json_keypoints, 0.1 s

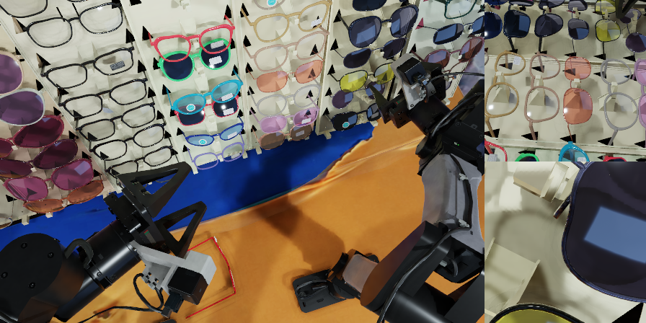R 342 -418 223, 96 10 -27, 21 -89 41, 78. L 179 10 373, 44 -89 -16, -39 -3 -92, 80. Camera 47 -21 801, 34 -10 -94, -28 -96 0
{"right": {"points": [227.3, -429.7, 255.2, 332.3, -374.2, 203.0, 352.6, -461.2, 243.6]}, "left": {"points": [126.8, 116.4, 391.8, 159.6, 8.8, 326.7, 198.7, 11.4, 418.4]}}

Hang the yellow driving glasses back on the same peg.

{"right": {"points": [217.4, -428.2, 258.2, 321.3, -371.8, 204.6, 342.9, -459.2, 246.1]}, "left": {"points": [127.0, 116.4, 391.9, 159.7, 8.8, 326.5, 199.0, 11.5, 418.9]}}
